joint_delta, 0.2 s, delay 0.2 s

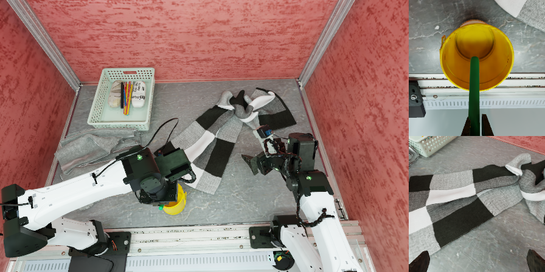R joints 0 45 36 -32 -27 -21, 253 -227 192, 67 46 -58, 56 -83 0, 93. L joints -65 85 78 -81 3 -65, 100 69 180, -4 -5 -100, -1 -100 5, 10. Camera -83 -43 868, 51 -2 -86, -4 -100 0

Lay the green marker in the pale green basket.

R500500500500500500499 L615471570539460598494
